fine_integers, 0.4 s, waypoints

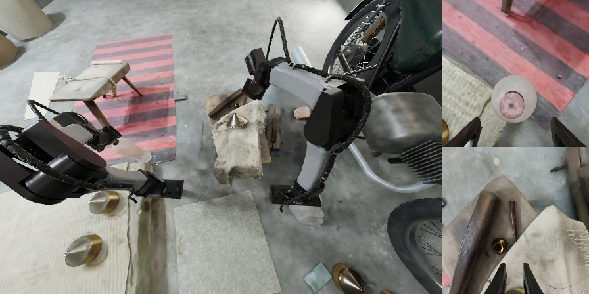R 471 -106 394, 46 7 -88, -34 -91 -25, 20. L 215 589 343, 34 44 -83, 79 -61 0, 76. Camera -39 5 884, 40 4 -92, 5 -100 -3
47112,-10613,39449,-28342,5920,-6720,2035,21474,58926,34305,-24955,-12189,-7669,7570

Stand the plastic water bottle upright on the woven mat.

47112,-10613,39450,-28327,5912,-6633,2116,22223,59965,34305,-24895,-12038,-7896,7475
